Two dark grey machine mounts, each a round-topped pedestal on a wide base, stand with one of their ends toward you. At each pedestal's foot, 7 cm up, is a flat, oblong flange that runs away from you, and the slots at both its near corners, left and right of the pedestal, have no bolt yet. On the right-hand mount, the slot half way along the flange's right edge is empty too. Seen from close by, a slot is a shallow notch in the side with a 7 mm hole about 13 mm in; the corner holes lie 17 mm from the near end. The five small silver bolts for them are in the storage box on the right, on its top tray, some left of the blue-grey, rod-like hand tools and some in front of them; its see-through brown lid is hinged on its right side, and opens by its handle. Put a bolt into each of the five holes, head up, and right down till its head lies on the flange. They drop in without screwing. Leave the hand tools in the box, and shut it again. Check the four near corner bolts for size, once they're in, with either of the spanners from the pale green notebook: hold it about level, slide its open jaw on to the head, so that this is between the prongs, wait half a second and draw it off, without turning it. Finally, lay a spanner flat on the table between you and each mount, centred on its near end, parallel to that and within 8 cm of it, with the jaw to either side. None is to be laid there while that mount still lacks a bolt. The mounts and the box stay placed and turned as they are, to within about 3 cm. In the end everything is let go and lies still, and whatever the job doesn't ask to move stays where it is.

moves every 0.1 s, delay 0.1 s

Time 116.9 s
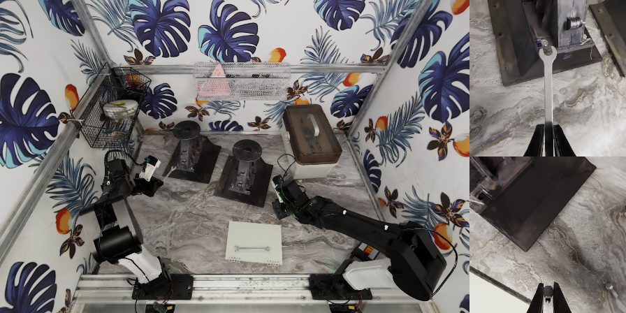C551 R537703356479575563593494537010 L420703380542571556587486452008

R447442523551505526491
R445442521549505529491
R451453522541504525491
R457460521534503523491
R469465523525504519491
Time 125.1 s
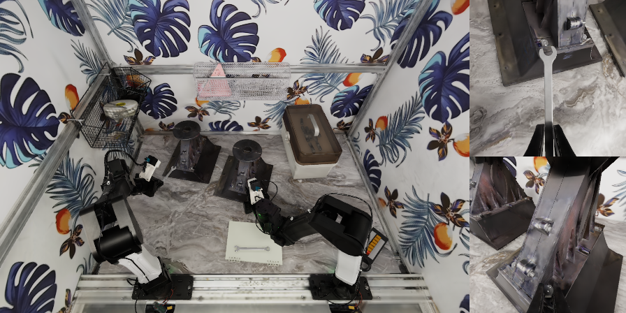C551 R510700373466522591594499535010 L420703380542571556587486452008

R500510499
R500511499
R500512499498500497491
R500513499498500497491
R501512499498500497491
R501512499498500497491
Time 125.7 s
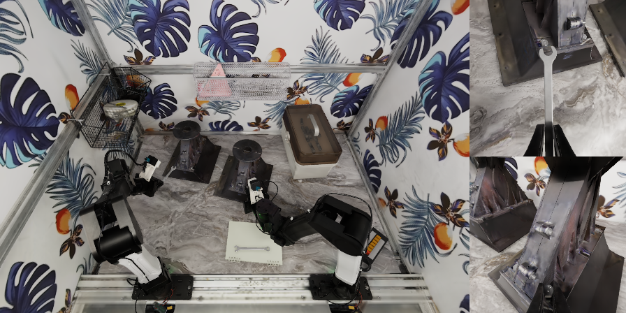C551 R510701373466521591594499535010 L420703380542571556587486452008

R501508499
R501506499
R501506500
R501505500
R501505499
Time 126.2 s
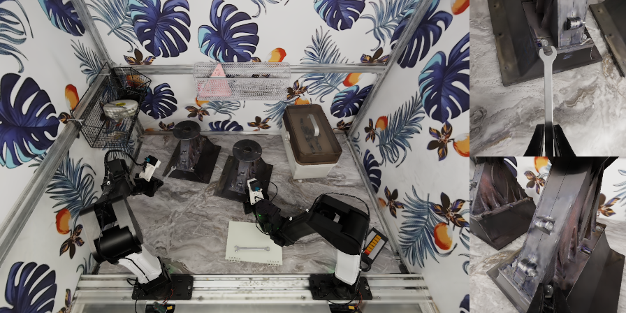C551 R510701373466521591594499535010 L420703380542571556587486452008

R501505499
R501505499
R501505499
R501505499
R501505499
R501505500
R501503499
R500501499500499499491
R500500499
R501498499
R500495499
R500492498
R500488498501499501491
R501484498
R501485499
R501485499
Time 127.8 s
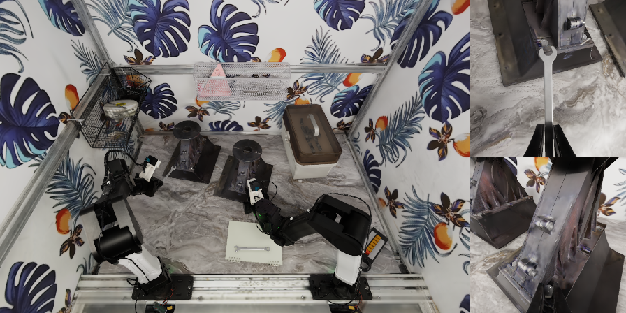C551 R510701373466523591593498536010 L420703380542571556587486452008

R500486499502500503491
R500488500502500503491
R500490500502500502491
R500492500
R500492500
R500492500
R500492500
R500492500
R500492500
R500492500
R500492500
R500493500
R500493500
R500493500
R500493500
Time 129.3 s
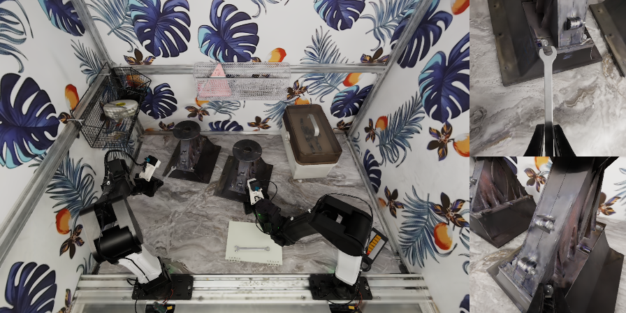C551 R510701373466523591593498536010 L420703380542571556587486452008

R500493500
R500493501
R499493501
R498494501
R498495501
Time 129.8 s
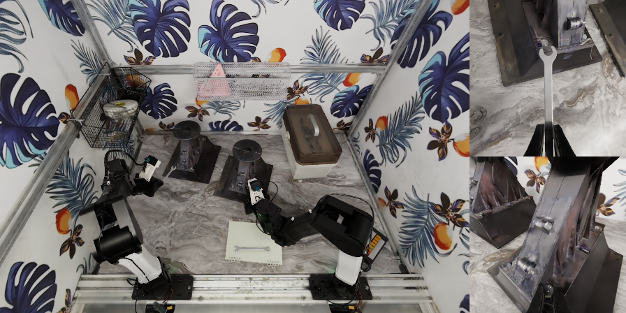C551 R510701372466522591593498536010 L420703380542571556587486452008

R499497501
R499497501
R499498501
hold
hold
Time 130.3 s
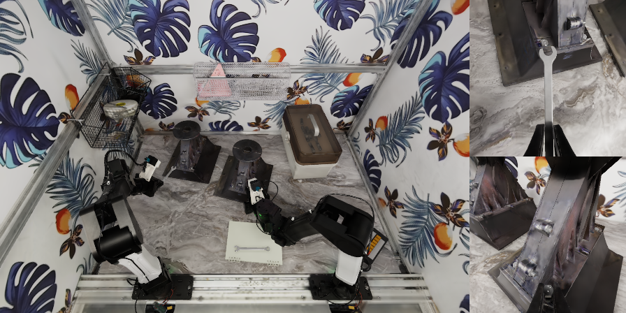C551 R510700373465521591593499536010 L420703380542571556587486452008

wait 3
R500499501500501501491
R500500502
R500501502
hold
R500502501
R500503501
R500503501
R500503501
R500504501
R500504500
R500504500
R501504500
R500504500
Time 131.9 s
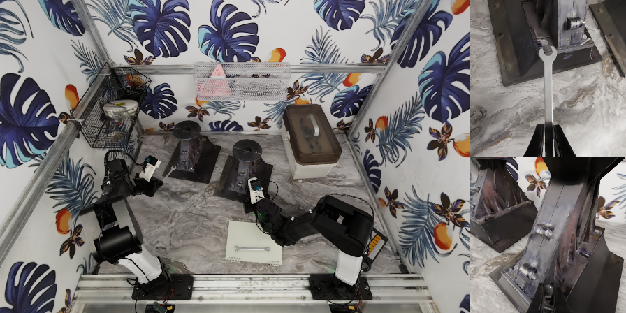C551 R510699373465521591593499536010 L420703380542571556587486452008

R501503500
R500502500
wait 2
R501501500500501499491
hold
R501502500
R501503500
R501502500
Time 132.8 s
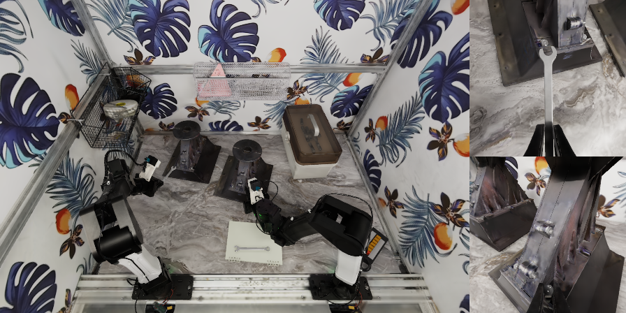C551 R510700373465521591593499536010 L420703380542571556587486452008

hold
hold
hold
hold
hold
hold
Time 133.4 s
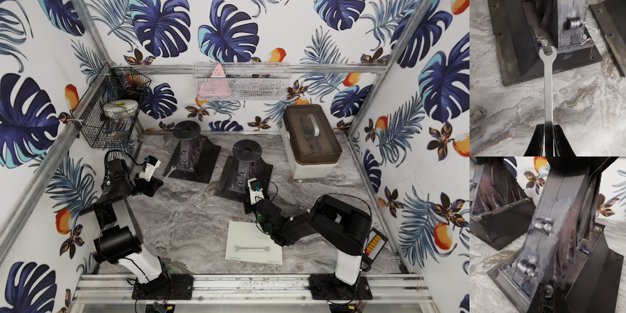C551 R510701373466522592594499535010 L420703380542571556587486452008

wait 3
R500500500
hold
R500502500
R500503500
R500505500500500499491
R500506500
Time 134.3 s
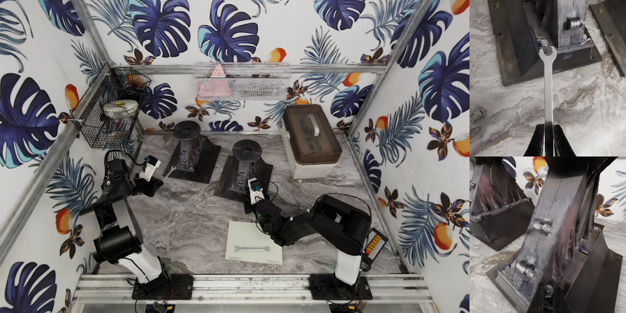C551 R510701373467521592594499535010 L420703380542571556587486452008

R500507500
R500507500499500498491
R500507499
R500505499
R501505499
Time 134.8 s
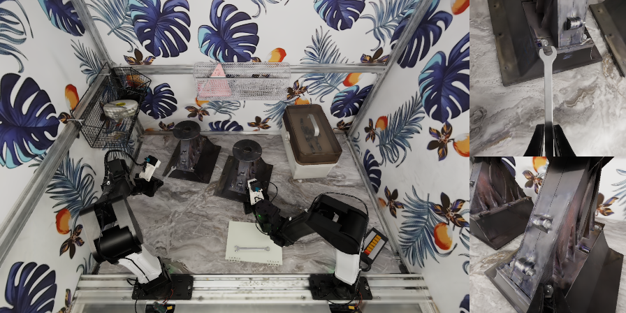C551 R510702373467521592594498534010 L420703380542571556587486452008

R501505500
R501505500
R501505499
R500505499
R500504499
R501503500
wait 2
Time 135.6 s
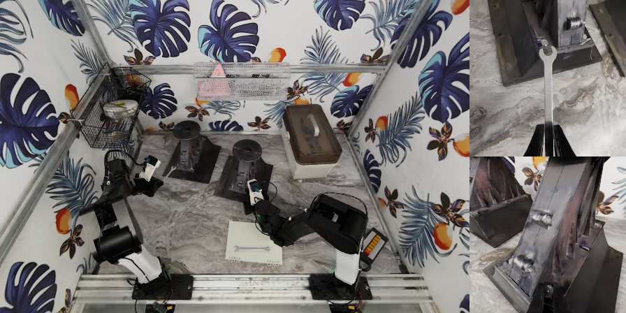C551 R510703373467523592594497534010 L420703380542571556587486452008

hold
R500500500500499500514 L500500506502500501493
R500500500500499501509 L500499512503501501493
R501502499499500500507 L501500516503501502493
R502505499498501499500 L502500518503502502493
R508505489496501495500 L502499518503501502493
R514503480494502492500 L501499516503501501493
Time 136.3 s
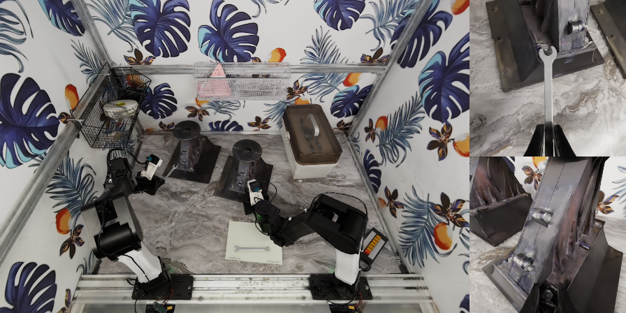C551 R511704373468524591594496534019 L421704383543570557586488450008

R526496461493500488500 L500500511
R535491444491497485500 L499502507500499501493
R549495438487496479500 L499502505
R560503440484496472500 L499502504499499500493
R569518441479494464500 L499504503
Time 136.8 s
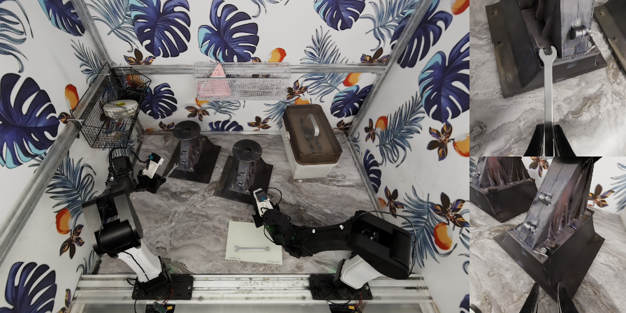C551 R524696353468539586589483541019 L421705385543570556586488450008

R574531437475491456500 L499505503
R573539438472486452500 L499504502499499500493
R569540439469480451500 L500505502
R561533457468479458500 L500505502
R553524472468479466500 L500504502
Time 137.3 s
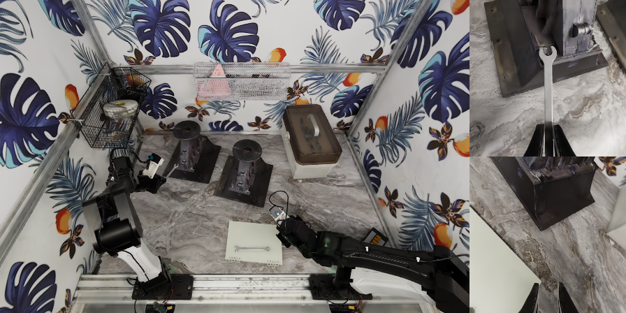C551 R543703336480571567568461562019 L421706385543570556586487450008

R551523494465482471505 L500504501
R545523506463481475505 L500504501
R536522523460482481505 L500504501
R528522532459483486500 L500504501
R517516534465485492500 L500503500
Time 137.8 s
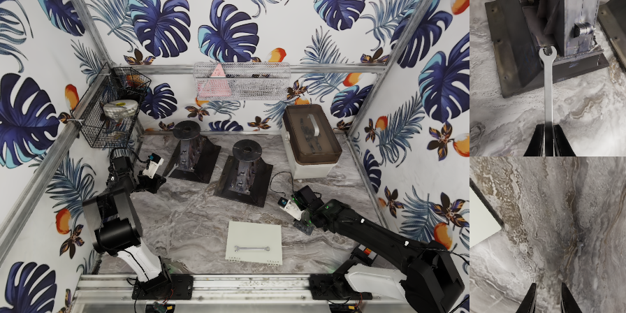C551 R564712347505596526552475582024 L421706385543570556586487450008

R510509532472487496500 L500502500
R506506520478489498500
R505505510481491499500
R505504501484494499500
R505502499487496500500
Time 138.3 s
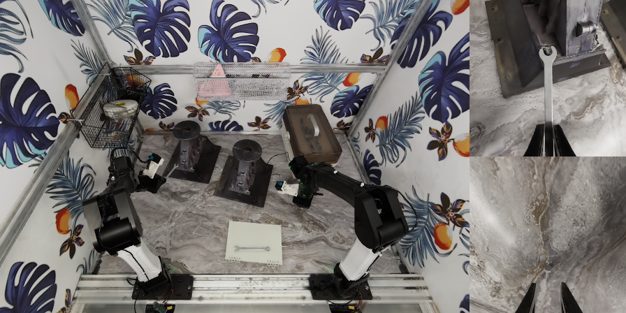C551 R567716363509600504543492590024 L421706385543571556586487451008

R503500494490498500500
R502499490492499501500
R501499487493499501500
R501499487494500501500
R500499488494500501500
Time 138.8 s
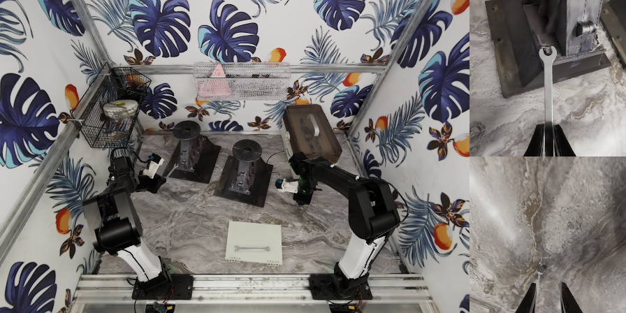C551 R567716364509600501541496591024 L421706385543571556586487451008

R500499489495500501500
R500499490495500501500
R500499494497500501500
R500499497
hold
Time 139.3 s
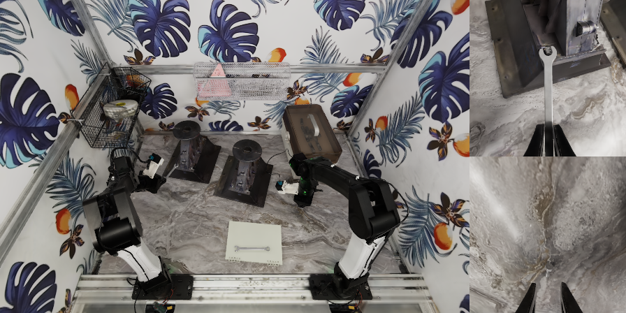C551 R567716361508600496541501591024 L421706385543571556586487451008

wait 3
L501501500500501500493
L501501499500502501493
L500501500501503502493
L501501500501504502493
L501501500502505503493
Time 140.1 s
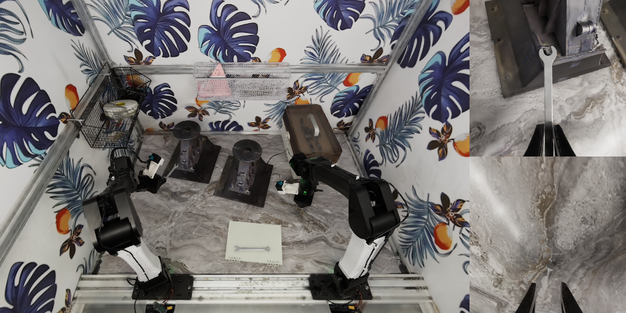C551 R567716361508600495541501591024 L421707386543571556586488450008

L501501499502505503493
L501501499502505503493
L501501499502505503493
L501501499501504503493
L501501498501504502493
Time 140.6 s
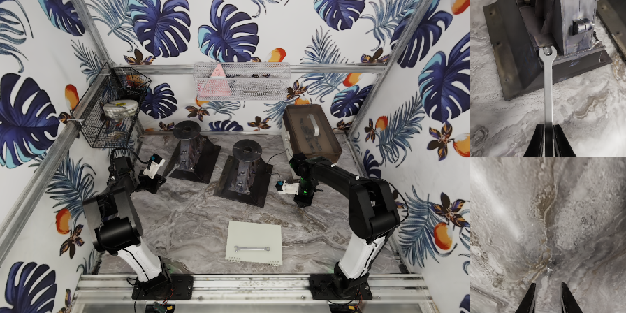C551 R567716361508600495541501591024 L421707386543571557584493446008

R500500501501502500500 L501501498500503502493
R500500501501503500500 L501501498500503501493
R502501502501507500500 L501501498
R504502503502510500500 L501501498
R505506503502510500505 L501500499499500500493
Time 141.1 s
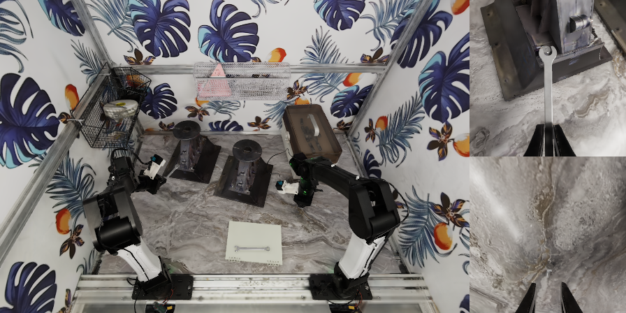C551 R568716362508600496545500589025 L421707386543571556583494444008

R504511503502509501505
R503517499500506500500 L501500499498499498493
R503523495498504500500 L501501499498499498493
R502524493497503499500 L501500499498498498493
R502523493497503499500 L501501499498498498493
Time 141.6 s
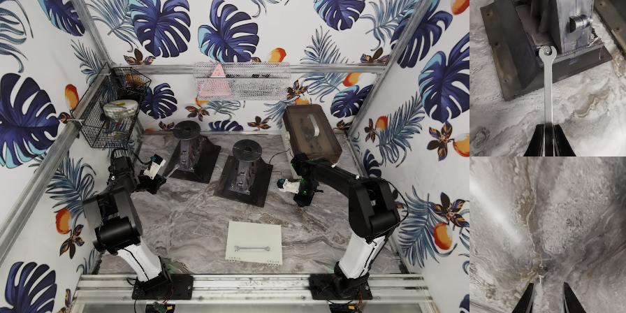C551 R568720363507600498548498588029 L421707386543571556583494444008

R502520493497503500500 L501501499498498498493
R502518492497503500500 L501501499498498498493
R502514492497502499500
R502511492497502499500
R502509492497502500500
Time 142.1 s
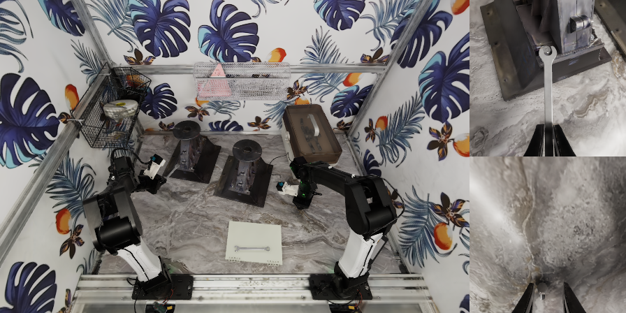C551 R568723363507600498548499587029 L421707386543571556583492445008

R502508492497502500500
R502508491497502499500
R502507493497502499500
R501504496
R500503497
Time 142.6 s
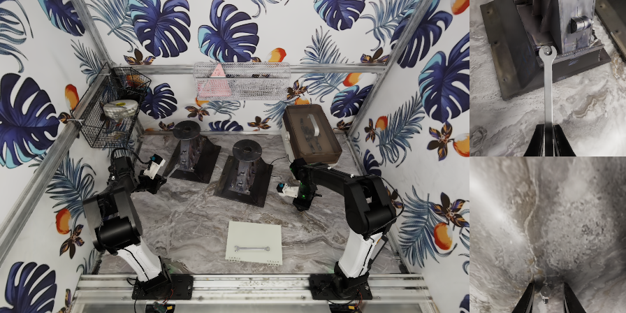C551 R569724362508600496549500587029 L421707386543571556584491446008

R500502498
R500502498
R500502498
R500502498
R500502498
R500502498
R501502498
R501502498
R501502498
R500502498499500500471 L499501501
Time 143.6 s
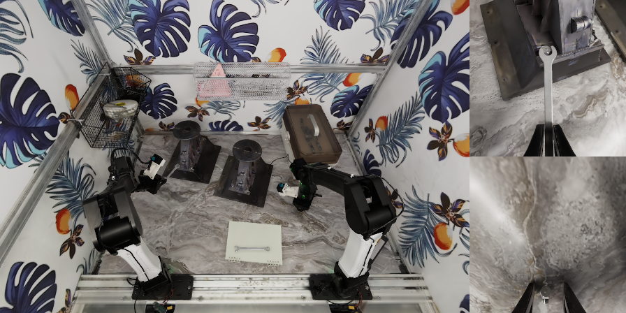C551 R569724362508600496550500586029 L421707386543571556584491446008

R500501497499500500471 L499501502501501500493
R502499493497500499488 L500501502
R504498488495500499491 L500502502
R498486494497500502491 L500502502
R492474499500501505491 L500503502
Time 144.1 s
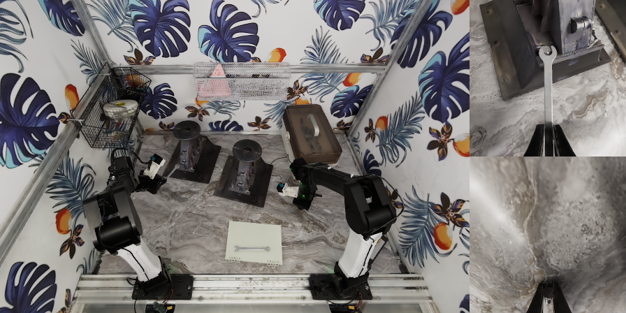C551 R569724361508600495551500586010 L421707386544571555584491446008

R478456516510503515491 L500503502
R464439537523504524491 L500503502
R455434545532506533491 L500503502
R451436547537507537491 L500503502
R451446542536508539491 L500503501
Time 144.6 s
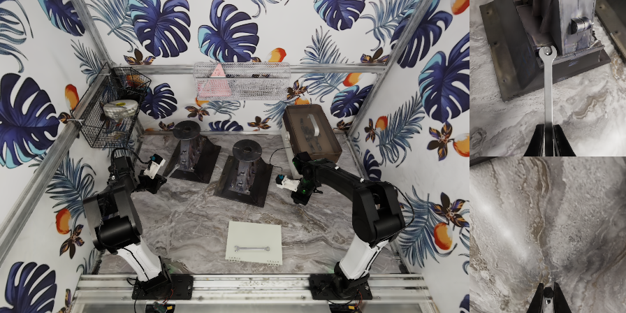C551 R558711368480597515556498583010 L422707386544570556583491446008

R452453537534507539491 L499502500
R451452539534507540491 L500499500
R450445543537508541491 L500497499501501500493
R450438545540508542491 L498494495501500501493
R450432545542507542491 L496492491
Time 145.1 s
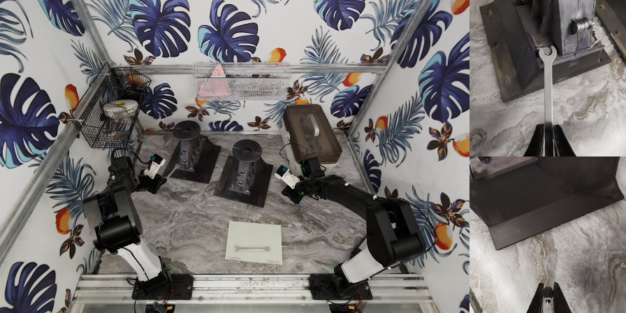C551 R546709374452577541567502575010 L421707386544570556583491445008

R450427544545506541491 L488491480499491504493
R451421543547505541491 L480489470498482508493
R454437538540504535491 L506486458497476512493
R458451532533503530491 L530483457497472515493
R466459528526502522491 L552476470502480514493
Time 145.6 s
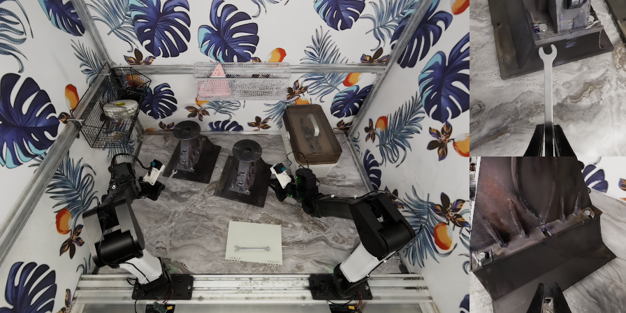C551 R528706383433539563570505571010 L430708370527580554590499457008

R475459527522503516491 L555466489510486513493
R483457526520503512491 L529472510511487508493
R485458525518502509491 L510484521509487504493
R489459520516502508491 L494490525508488501493
R493460515514502507491 L492488526508491500493
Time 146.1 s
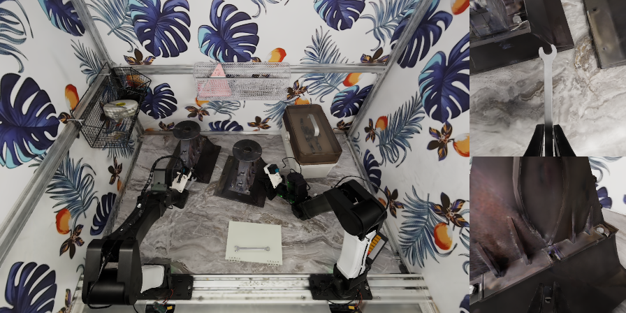C551 R523706388431530566570505571010 L443707368514583554592509462008

R495462513513502506491 L495479524511494499493
R495463512512502505491 L497474523512496498493
R495464512512502505491 L498472521512497498493
R495464511512502505491 L498473520512497498493
R496467510511501505491 L498474518512498498493
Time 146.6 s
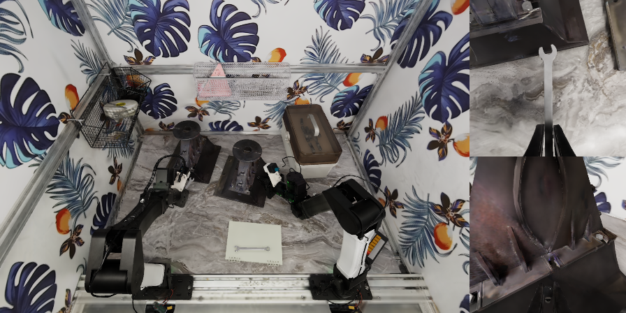C551 R522704389431526567570504571010 L442709370512583554593510465008

R498474506508501504491 L498474517511498498493
R499481503506500503491 L499476515510498498493
R500487501504500501491 L499480512508499498493
R500491501 L500487506506499499493
R500497500 L500494502
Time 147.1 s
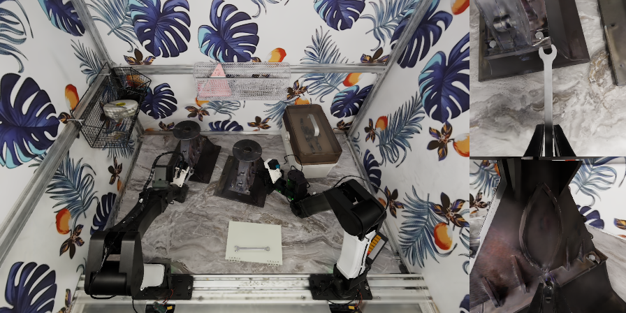C551 R522697391431519569571501571010 L442703375512578562594512467008

hold
R500503500 L500502498
R500503500 L500503498
R500503500 L500503498
R500503500 L500503498
R500503499 L500503498
R500503499 L500503498
R500503499 L500503498
R500503499 L500503498
R500502500 L500503498
L500503498
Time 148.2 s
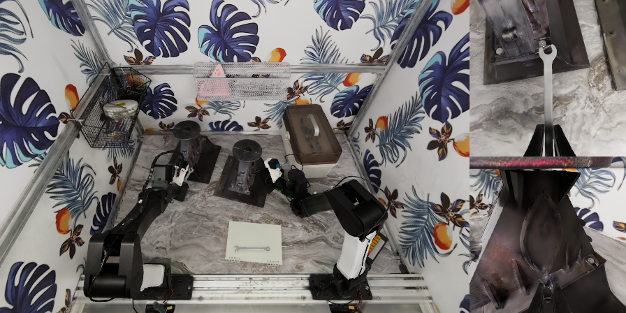C551 R522697391431519569571501571010 L442702375512577563594512468008

L500503498
L500503498
L500502498
L500501499
hold
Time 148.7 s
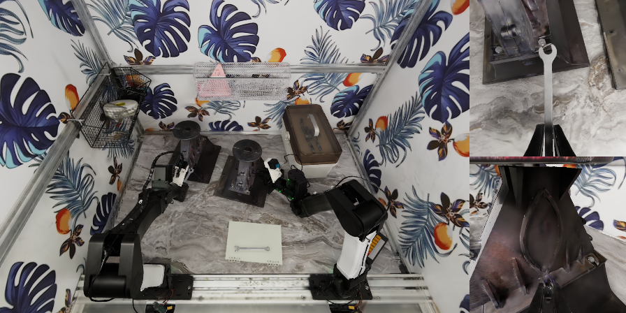C551 R522697391431519569571501571010 L442702375512577562594512468008

hold
L500500505501500500493
L500498512503500500493
R501501500 L500498516503500500493
R501501500499501500491 L501499520503500500493
R496501504 L500498519503500500493
R492502508500501501491 L501494519504500500493
R488501511 L501493516504500500493
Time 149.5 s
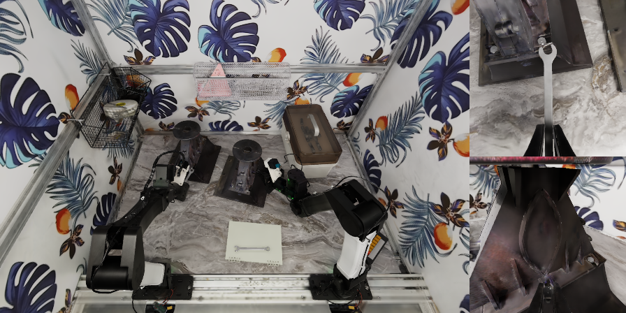C551 R521696392431518570571500570010 L442705377512578562594512467008

R487506511 L500494513503500500493
R490512508 L500496511
R493515505 L500497510
R496517502497500499491 L500498510502500500493
R498518501496500499491 L500499509501500500493
